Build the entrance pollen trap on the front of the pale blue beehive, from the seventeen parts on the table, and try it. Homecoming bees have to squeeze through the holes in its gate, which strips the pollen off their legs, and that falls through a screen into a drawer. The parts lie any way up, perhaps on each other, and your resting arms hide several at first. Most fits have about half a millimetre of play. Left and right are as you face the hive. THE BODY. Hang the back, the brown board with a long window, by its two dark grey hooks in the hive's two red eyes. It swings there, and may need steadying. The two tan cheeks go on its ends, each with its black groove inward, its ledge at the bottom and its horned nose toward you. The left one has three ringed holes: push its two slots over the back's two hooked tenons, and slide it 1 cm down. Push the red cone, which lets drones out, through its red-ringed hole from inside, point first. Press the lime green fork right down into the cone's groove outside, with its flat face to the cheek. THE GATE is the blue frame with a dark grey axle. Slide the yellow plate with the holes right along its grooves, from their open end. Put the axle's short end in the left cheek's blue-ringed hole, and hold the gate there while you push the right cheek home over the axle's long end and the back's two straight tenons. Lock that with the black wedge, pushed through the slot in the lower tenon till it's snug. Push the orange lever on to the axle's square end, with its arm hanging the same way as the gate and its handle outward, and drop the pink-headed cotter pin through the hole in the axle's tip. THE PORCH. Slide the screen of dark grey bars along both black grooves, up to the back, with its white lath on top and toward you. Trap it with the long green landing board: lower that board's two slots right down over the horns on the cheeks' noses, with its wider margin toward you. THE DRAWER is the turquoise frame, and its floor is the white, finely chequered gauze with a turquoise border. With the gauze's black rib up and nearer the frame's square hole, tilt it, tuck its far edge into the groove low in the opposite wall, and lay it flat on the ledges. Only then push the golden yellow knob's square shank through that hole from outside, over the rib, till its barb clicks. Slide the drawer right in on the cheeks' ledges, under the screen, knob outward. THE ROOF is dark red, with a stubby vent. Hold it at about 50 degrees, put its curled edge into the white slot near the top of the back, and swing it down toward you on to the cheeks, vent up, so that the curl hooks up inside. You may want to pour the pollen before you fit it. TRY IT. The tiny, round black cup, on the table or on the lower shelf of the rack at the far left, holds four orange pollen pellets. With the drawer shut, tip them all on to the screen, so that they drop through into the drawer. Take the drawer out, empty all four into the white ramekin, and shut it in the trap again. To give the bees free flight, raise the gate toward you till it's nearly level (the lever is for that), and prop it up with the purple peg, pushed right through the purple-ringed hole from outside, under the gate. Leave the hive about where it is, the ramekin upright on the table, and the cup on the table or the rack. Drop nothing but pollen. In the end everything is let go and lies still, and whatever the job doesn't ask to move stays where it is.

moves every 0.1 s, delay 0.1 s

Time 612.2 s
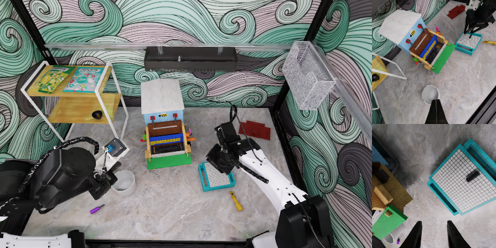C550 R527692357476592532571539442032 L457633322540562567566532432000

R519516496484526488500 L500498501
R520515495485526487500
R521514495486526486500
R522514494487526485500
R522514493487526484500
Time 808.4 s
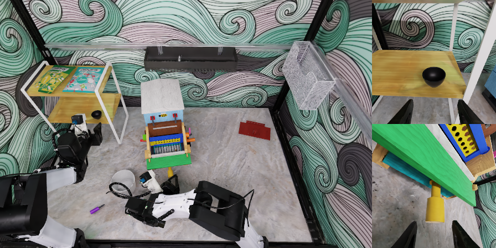C550 R488705348524534591566425511045 L402676396499512599600500501058

R494490505500499507500
R493489503501499508500
R493488501500499508500
R493488500500499508500
R493487500500499508500
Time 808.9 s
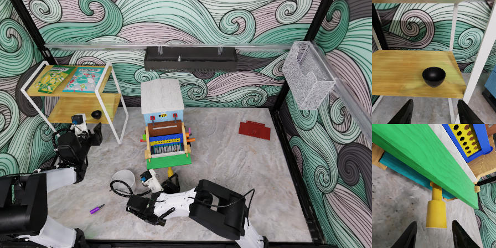C550 R488706349524534591565425511045 L402676396499512599600500501058

R493487500500499508500
R493489500500499507500
R495495500499499504500
R496502499
R497504499
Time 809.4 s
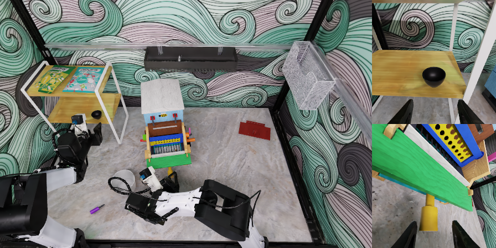C550 R487702349521534592570429510045 L402676396499512599600500501058

R498503499
R498502500
hold
hold
hold
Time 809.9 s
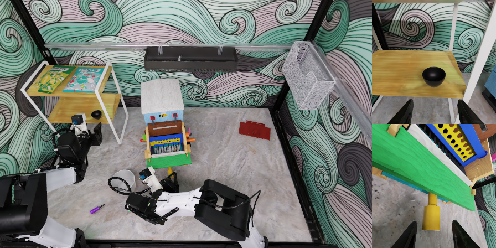C550 R486702349521536591570429512045 L402676396499512599600500501058

R499500500501500500460
R499500500501500500460
R499500500501500500474
R500500500501500500479
R500500500501500500479
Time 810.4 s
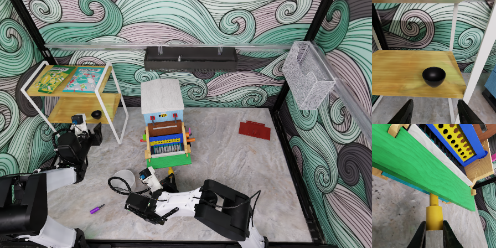C550 R486702349520536591570430512021 L402676396499512599600500501058

R500500501501500500479
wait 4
R500501498
R501501496
R502501492
R503501489
R504501482
R506501476
R507501472
R508501470499500498490
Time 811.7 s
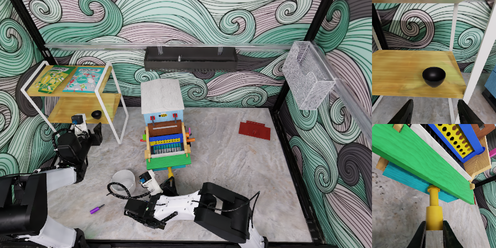C550 R486703343520535591571431511021 L402676396499512599600500501058

R508501470
R508500469
R508500469
R508500469
R509499469
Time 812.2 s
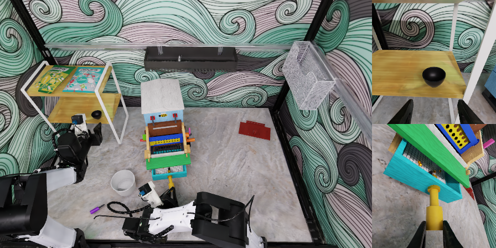C550 R488703333519535592571431512021 L402676396499512599600500501058

R509499469
R510499467
R511499467
R511498474
R511497477499502497490
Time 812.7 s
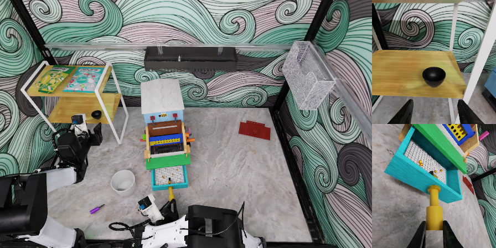C550 R489704321518536592572432512021 L402676396499512599600500501058

R510496481500502497490
R510497480500501496490
R510498481499501496490
R511495486501501494490
R513492491501502493490
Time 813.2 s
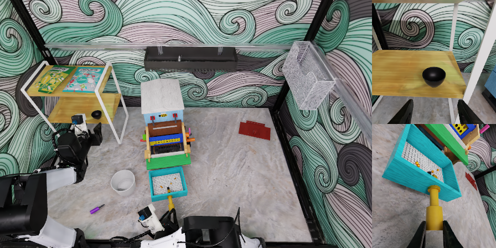C550 R488705314516538591575435514021 L402676396499512599600500501058

R514492493502502492490
R515492493502502491490
R514492491502502491490
R513491494502501491490
R513491497502502491490
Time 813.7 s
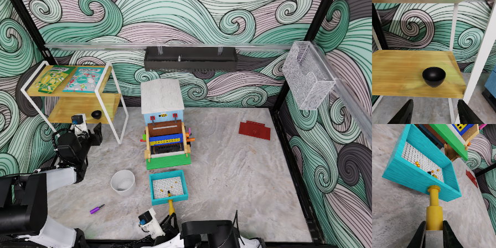C550 R489706311516538591576436514021 L402676396499512599600500501058

R513490500502502491490
R513490501502501491490
R512490501502501491490
R512490501502501491490
R512491501502501491490
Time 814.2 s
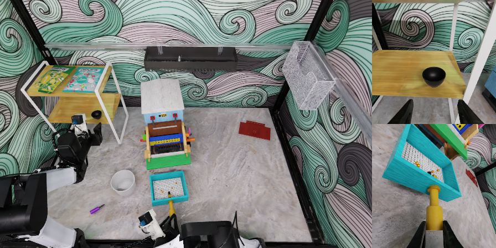C550 R490705311517538591575436513021 L402676396499512599600500501058

R510492501502501492490
R508493500501500493490
R506495500501500494490
R503497500501500496490
R502498500
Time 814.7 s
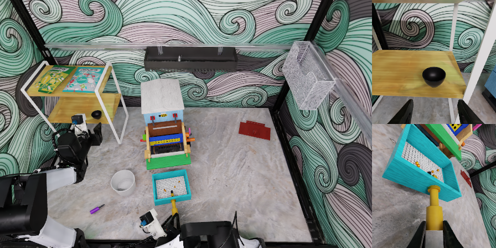C550 R492703311520535591571431511021 L402676396499512599600500501058

hold
hold
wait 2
R496497498498498501490 L502501501498502502500
R493494495497497501490 L504501501495504504500
R487487490495494503490 L507501502492508507500
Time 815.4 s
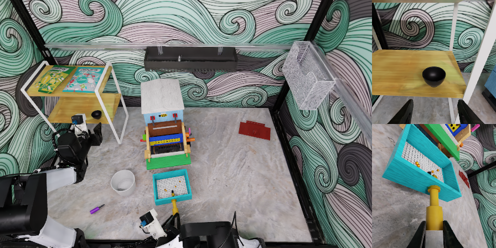C550 R492703311520535591570429512021 L402678396499514599600501501058

R482480486493493505490 L510498503490512510500
R478473483491491507490 L514492501489515512500
R476469483489490509490 L517491497488518513500
R470468485488489509490 L520492491487520513500
R465470486488488510490 L521495487486521513500
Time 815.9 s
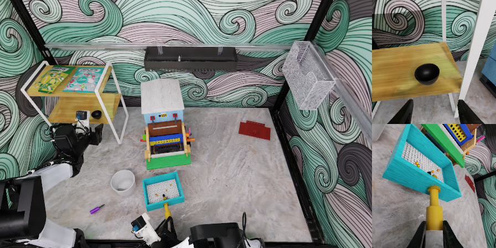C550 R485695305509544589571434525021 L405677397510527596598512486058

R459470488488487511490 L522495481485523512500
R456470489489487512490 L523494477485524510500
R465475492491489511490 L520494479489520507500
R461477494492489512490 L521495477489521506500
R457479495492489512490 L523495475487522505500
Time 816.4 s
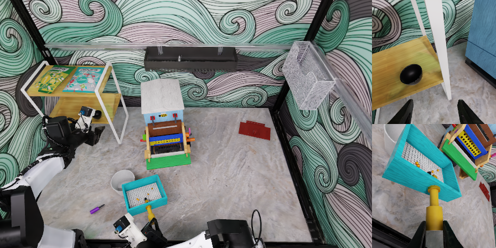C550 R473688301495554584570442542021 L410675392526543586591520463058

R447479496491488514490 L524490473486525505500
R441478498491488516490 L525486470486526503500
R441481502493489515490 L526487464485528501500
R440482503494488514490 L527490459483528499500
R449483504496490513490 L529489454483528496500
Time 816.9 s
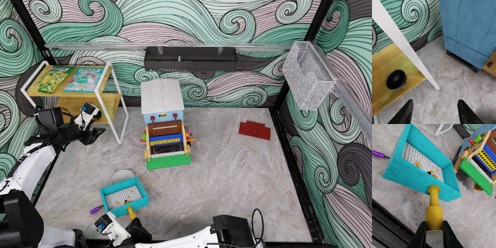C550 R458683300481561577568452555021 L415667385543556571576519438058

R457482505497491513490 L531486450483528493500
R469482504498494512490 L525492458486521493500
R475479505497496512490 L525487458488520491500
R480476507496498513490 L525483457488519489500
R482476507496498513490 L523481462490517489500
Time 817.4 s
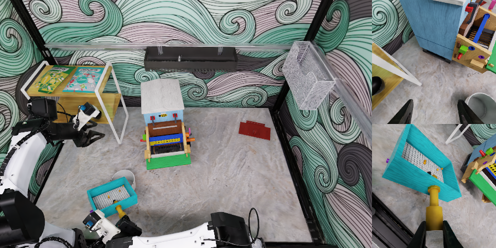C550 R452682301476563573564454561021 L421661373559562551560508420058

R484473509493499515490 L523475461492516488500
R485468509489499518490 L524473458491516487500
R485465508487499520490 L523473460492515486500
R486456510484499523490 L522472463492514486500
R487451510481499525490 L522474463492512485500
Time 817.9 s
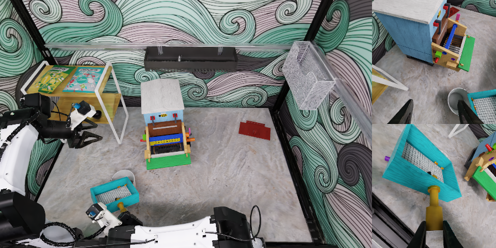C550 R453682305477571567566461564021 L425651364570560539547502412058

R486449511478499527490 L518480471493509487500
R487449511477498527490 L515487478494506489500
R486452509477498527490 L511491484495504491500
R485453508477497527490 L510492488496503492500
R483456506478499527490 L509492489496503492500
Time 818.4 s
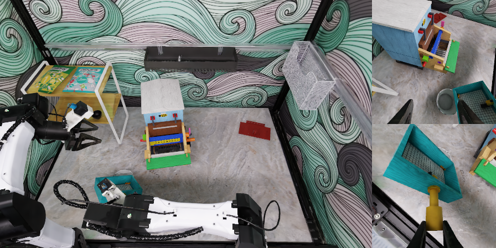C550 R456675311470583548574488566021 L428648359575558533542497409058

R481457506480501528490 L509492490496503492500
R479458506481503529490 L507493492497502493500
R478458506482504530490 L505496494497501495500
R477458506482505530490 L503498496498500497500
R476458506484505530490 L502499498
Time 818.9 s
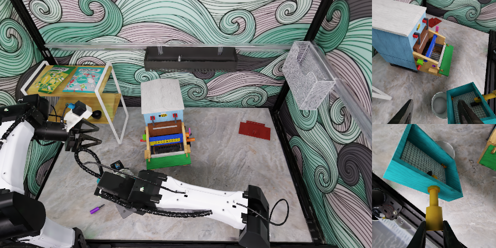C550 R457673315464588531581512558022 L430646357579553530540492409058

R476459504488503527490
R475461503489501526490
R476461503490501526490
R476460504489501527490
R477460503490501526490
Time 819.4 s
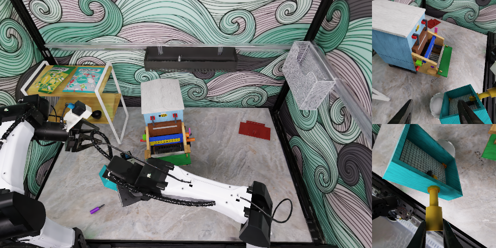C550 R457672319459588522585528545022 L430646356579553530540491409058

R478460503491501526490
R478461500495499524490
R478462499498497522490
R479463498501495520490
R479464499502495519490
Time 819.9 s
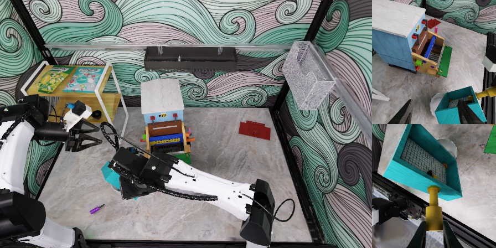C550 R457671320455587517585537537022 L430646357579553530540491409058

R479464499502495519490
R479464499502495519490
R480465501503496518490
R481471503504497516490
R482479506505498513490
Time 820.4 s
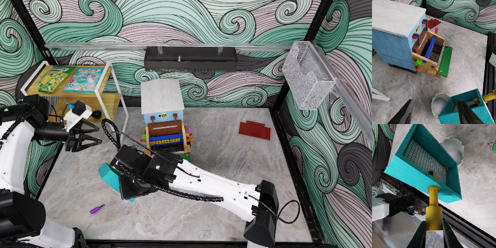C550 R456665317447584514581545539022 L430646357579553530540491409058

R483487508504499510490
R486491508504499507490
R489493506503500505490
R491496504503500503490
R494498503
